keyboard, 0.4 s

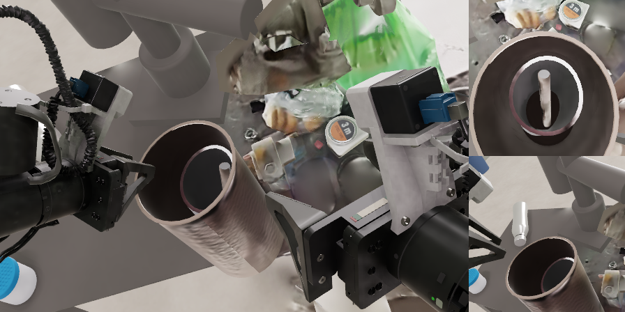R -37 362 170, -63 28 72, 77 37 53, 94. L -265 464 262, 33 78 54, 85 1 -53, 31. Camera 846, -26 84 47, 95 30 0

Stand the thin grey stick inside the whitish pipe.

esc
